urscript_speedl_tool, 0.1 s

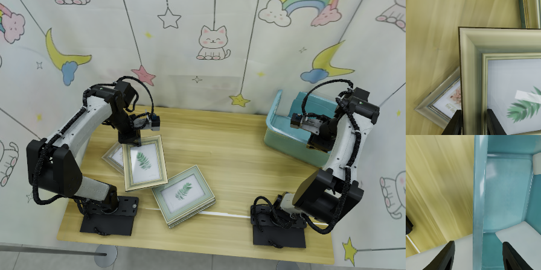R 376 749 369, -10 98 19, 43 -13 89, 54. L -233 809 391, 23 97 -12, 21 -17 -96, 26. Camera 955, 0 89 46, 100 -1 0

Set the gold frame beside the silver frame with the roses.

speedl(in_tool([0.000, 0.000, 0.000, 0.00, 0.00, 0.00]), a=5) # right
rq_move(109) # right
speedl(in_tool([-0.101, -0.069, -0.024, 0.14, 0.09, -0.57]), a=5) # left
rq_move(255) # left
